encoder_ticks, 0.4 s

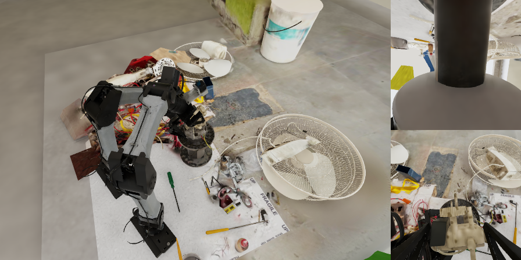R joints 35 93 99 -66 29 38, 361 1 298, 64 -14 -75, -21 -98 1, 95. L joints 4 101 68 -44 71 -105, 349 13 187, 13 -94 -32, 99 15 -3, 95. Camera -5 -392 893, 41 44 -80, 73 -68 0
2444,3104,3179,1297,2383,2485,95,2089,3198,2824,1543,2857,853,95

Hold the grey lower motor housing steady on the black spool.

2444,3104,3174,1301,2381,2482,95,2088,3197,2824,1544,2857,851,95
